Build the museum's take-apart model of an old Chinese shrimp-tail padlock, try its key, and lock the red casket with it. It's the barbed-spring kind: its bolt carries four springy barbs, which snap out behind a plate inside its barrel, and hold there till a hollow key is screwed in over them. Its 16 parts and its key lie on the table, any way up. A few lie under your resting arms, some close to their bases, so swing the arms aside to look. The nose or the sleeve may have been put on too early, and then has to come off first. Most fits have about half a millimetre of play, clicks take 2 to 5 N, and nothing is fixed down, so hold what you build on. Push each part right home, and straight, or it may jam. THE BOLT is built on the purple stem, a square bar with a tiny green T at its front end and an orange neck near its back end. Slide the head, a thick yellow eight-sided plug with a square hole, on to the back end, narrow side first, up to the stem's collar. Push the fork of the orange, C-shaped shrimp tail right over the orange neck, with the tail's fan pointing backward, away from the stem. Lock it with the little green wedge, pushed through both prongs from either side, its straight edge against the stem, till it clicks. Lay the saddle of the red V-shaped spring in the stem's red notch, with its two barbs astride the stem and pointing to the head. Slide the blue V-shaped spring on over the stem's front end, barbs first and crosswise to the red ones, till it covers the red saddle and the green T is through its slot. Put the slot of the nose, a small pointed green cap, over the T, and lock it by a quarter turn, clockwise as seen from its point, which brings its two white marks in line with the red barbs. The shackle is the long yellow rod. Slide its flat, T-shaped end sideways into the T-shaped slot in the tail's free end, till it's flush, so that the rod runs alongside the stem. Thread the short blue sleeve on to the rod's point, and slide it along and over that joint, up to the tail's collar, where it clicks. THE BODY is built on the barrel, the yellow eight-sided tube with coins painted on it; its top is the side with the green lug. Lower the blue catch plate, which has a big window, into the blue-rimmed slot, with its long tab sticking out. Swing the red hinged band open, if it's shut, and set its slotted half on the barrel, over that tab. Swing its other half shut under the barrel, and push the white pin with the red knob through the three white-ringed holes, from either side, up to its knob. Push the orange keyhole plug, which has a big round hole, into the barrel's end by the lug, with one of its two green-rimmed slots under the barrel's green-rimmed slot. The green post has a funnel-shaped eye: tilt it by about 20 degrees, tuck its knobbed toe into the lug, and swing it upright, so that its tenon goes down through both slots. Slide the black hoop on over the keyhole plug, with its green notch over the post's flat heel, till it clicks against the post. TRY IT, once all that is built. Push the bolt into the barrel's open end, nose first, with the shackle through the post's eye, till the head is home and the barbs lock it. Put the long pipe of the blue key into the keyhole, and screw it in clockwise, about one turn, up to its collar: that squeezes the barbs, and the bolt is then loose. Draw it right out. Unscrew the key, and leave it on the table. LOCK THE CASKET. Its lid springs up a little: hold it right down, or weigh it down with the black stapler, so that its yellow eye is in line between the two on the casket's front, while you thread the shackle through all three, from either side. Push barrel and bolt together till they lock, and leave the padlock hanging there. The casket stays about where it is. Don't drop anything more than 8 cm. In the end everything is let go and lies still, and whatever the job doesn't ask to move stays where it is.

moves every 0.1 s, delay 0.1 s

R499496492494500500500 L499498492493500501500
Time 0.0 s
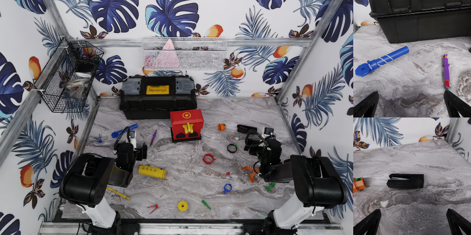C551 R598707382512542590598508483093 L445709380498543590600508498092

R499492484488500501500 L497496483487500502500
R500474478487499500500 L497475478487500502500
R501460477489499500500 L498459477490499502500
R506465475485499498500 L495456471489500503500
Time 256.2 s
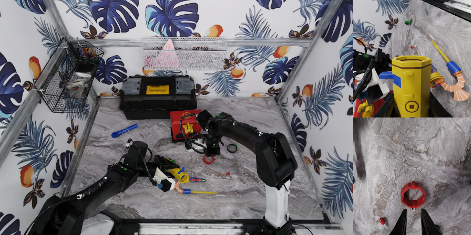C551 R535710364495600501496498600021 L498690334589543513472576441041

R515510499499500494500
R514509499499500494500
R510506500499500495500
R506504499499500496500
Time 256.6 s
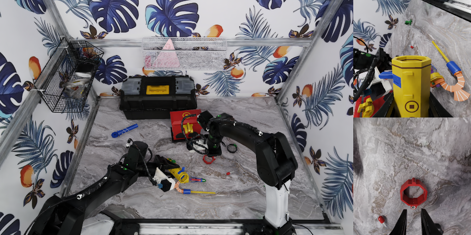C551 R537711364497600501496499600021 L498690334589543513472576441041

R504503498
R502501498
R501499498
hold
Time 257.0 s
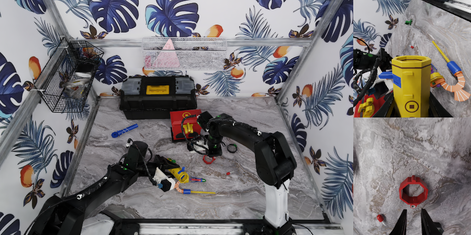C551 R539712364500600501496499600021 L498690334589543513472576441041

hold
hold
hold
hold
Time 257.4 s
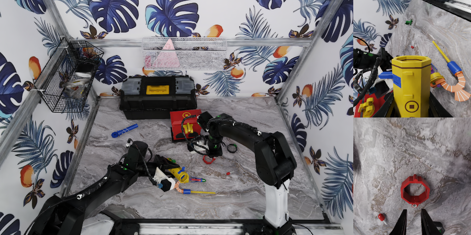C551 R539712364501600500496500600021 L498690335589543513472576441041

hold
R499503501501500501485
R499507501501500501485
R499512501500500500495
R500515501
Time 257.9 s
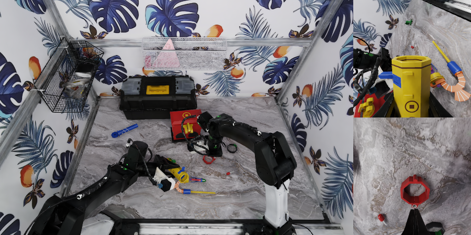C551 R539713364501600500496500600002 L498690335589543513472576441041

R500516501
R501516501
R500514502
R500514503
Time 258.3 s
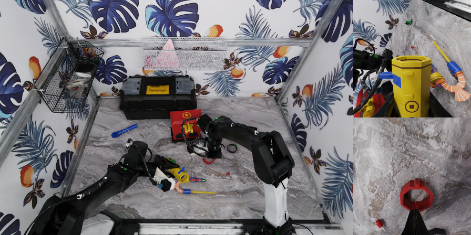C551 R539717364501600499496501600003 L498690335589543513472576441041

R500514503
R500513502
R500511502
R503508502
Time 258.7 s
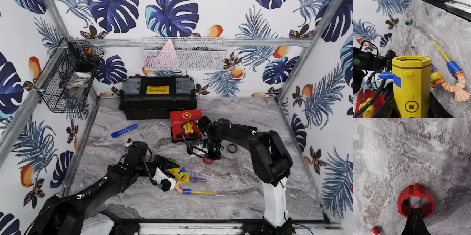C551 R539720364501600499496501600003 L498690335589543513472576441041

R506507502
R507506502
R505504502
R502502502
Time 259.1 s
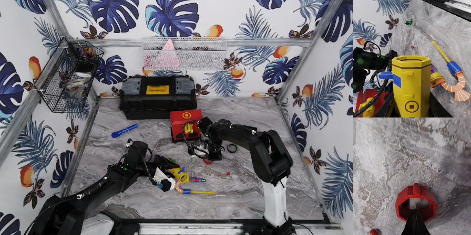C551 R540722364501600499497501600003 L498690335589543513472576441041

hold
hold
hold
hold
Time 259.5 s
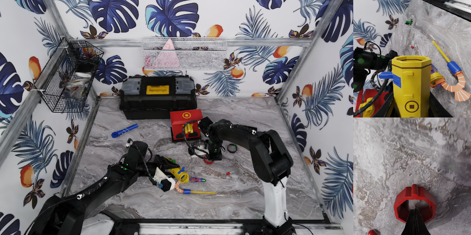C551 R541722364501600499496501600003 L498690335589543513472576441041

hold
hold
hold
R500498500
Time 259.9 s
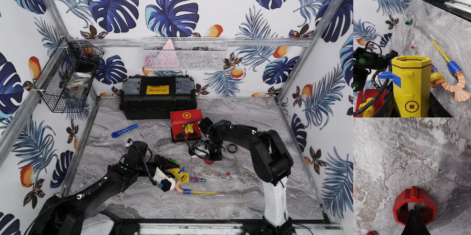C551 R541723364501600499496501600003 L498690335589543513472576441041

R500498500
R500498500
R500498500
R500498500
R500498500
R500498500
R499498500
R499497501
R499497501
R499497501
R499498501
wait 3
R500499500500499500540
R500499500500499500540
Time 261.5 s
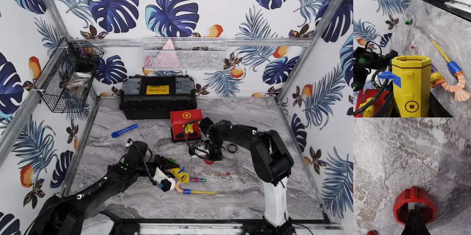C551 R541722364501600500496500600012 L498690335589543513472576441041

R500499500500499500540
R500500500500500500526
R499500500500500500516
hold
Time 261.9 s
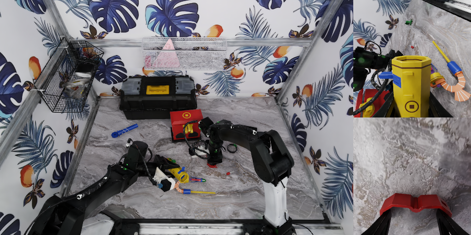C551 R541722364501600500496500600066 L498690335589543513472576441041

hold
hold
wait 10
R500501499500508500500
R500501497500517500500
